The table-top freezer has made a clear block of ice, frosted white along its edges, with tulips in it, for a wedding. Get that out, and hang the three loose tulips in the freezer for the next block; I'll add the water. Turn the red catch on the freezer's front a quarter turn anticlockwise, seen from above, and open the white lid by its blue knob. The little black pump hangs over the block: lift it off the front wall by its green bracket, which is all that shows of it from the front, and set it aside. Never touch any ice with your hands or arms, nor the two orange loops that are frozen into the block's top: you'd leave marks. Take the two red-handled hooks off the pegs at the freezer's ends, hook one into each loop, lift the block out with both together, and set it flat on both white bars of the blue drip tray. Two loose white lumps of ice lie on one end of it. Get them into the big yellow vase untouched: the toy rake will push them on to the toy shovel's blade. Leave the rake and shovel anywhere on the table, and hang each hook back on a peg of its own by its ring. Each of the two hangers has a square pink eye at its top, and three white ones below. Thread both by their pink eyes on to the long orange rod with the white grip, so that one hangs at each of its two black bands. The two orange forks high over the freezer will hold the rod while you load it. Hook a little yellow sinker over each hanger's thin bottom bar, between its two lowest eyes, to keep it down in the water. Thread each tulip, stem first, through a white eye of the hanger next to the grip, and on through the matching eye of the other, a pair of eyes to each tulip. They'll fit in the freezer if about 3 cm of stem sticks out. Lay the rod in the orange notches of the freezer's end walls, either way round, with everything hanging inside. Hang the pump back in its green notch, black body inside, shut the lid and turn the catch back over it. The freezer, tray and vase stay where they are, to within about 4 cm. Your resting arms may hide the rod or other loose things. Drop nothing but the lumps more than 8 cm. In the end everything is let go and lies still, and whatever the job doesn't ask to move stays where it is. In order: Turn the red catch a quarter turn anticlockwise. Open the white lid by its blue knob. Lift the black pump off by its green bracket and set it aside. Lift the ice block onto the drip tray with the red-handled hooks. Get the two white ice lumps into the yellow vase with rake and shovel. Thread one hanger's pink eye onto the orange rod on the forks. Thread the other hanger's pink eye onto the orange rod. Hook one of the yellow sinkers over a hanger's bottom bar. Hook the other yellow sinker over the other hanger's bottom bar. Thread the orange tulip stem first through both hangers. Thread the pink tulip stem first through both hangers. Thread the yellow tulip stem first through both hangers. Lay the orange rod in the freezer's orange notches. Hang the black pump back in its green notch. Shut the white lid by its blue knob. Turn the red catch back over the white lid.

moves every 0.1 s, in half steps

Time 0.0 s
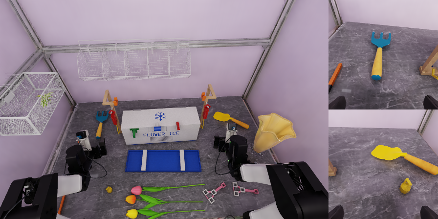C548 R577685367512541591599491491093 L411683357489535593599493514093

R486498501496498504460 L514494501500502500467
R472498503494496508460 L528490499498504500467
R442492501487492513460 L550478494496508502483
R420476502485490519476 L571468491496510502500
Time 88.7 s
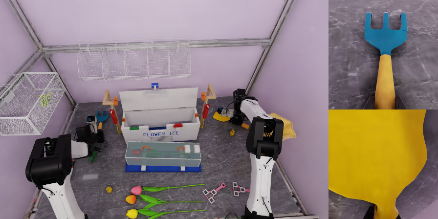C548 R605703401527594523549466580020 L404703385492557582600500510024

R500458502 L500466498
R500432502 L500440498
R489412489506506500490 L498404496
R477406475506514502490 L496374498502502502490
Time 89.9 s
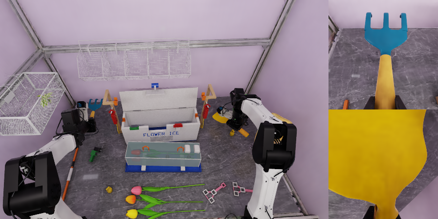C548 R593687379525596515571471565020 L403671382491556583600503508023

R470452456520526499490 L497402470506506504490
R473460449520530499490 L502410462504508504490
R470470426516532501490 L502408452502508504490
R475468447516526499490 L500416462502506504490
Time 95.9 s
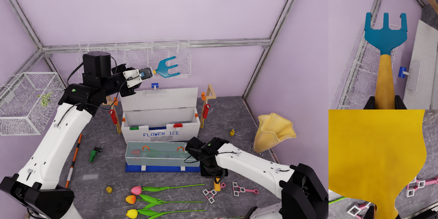C548 R555686318534593512594467490020 L477598376554533578530579446023

L514596465461518512490
L512598459457518512490
L510600450455520510490
L508588452460518508490
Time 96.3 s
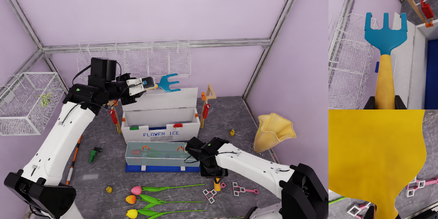C548 R555686318534593512594467490020 L479612371556551566521568430023

L507590444456518508490
L507594438454520508490
L505582442458518506490
L503584434454518506490
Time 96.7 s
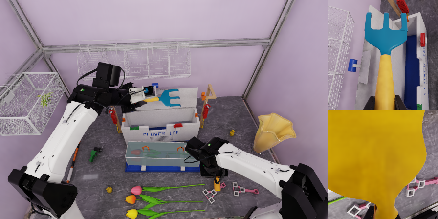C548 R555686318534593512594467490020 L479622366557563553514556418023

L502584426450518506490
L501570434458516504490
L500572426452516502490
L498572416448518501490
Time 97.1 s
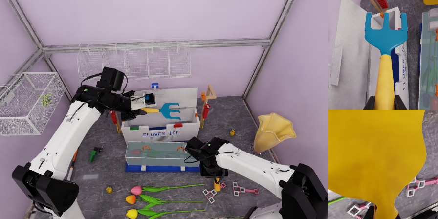C548 R555686318534593512594467490020 L479631359557573539508542409023

L498556428456514500490
L496556420452514500490
L494556410446514499490
L494544422454512498490
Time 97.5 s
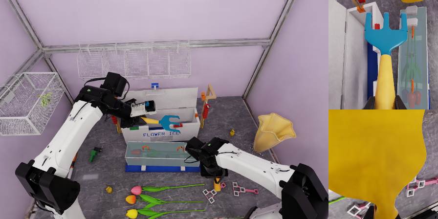C548 R555686318534593512594467490020 L479638351557579523503525403023

L496548422454512498490
L500546426456510498490
L499538434460508496490
L505536446468506498490
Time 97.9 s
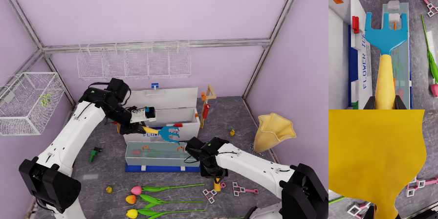C548 R555686318534593512594467490020 L479644345556582510501512401023

L510534454476506499490
L512534459478506499490
L512530465482504499490
L513520471486504497490
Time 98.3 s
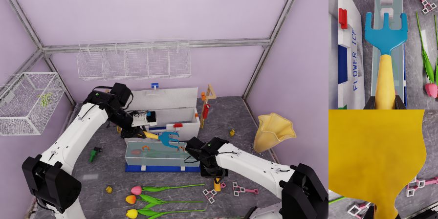C548 R555686318534593512594467490020 L479649343555584505500506400023

L511518475488502497490
L509516476490502500490
L509518476490502500490
L509518474490502500490
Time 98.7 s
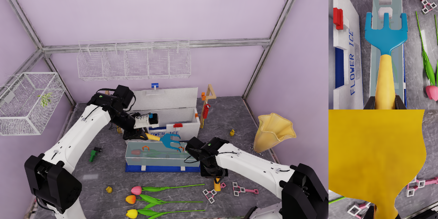C548 R555686318534593512594467490020 L481652343555584504499505400023

L505514476490500500490
L501506476490500500490
L499500478492500500490
L499498476492502500490
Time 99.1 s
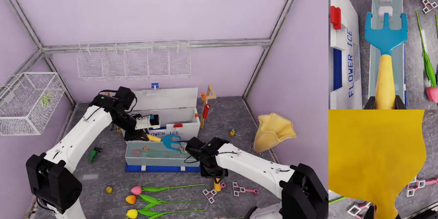C548 R555686318534593512594467490020 L481653343555584504499505400023

L499498476492502500490
L497498474490502500490
L497498476492502500490
L499498480492502500490
L499496482
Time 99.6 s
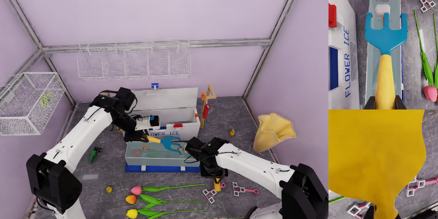C548 R555686318534593512594467490020 L481654342554584502499502400023

L501492488
L502492492
L502492496
L504492498
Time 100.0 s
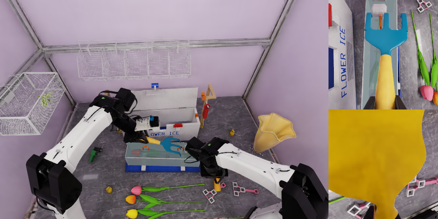C548 R555686318534593512594467490020 L481654340554584500499501400023

L502492500
L502494500
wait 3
R496502500 L502502502
R492502500 L502506502500498502490
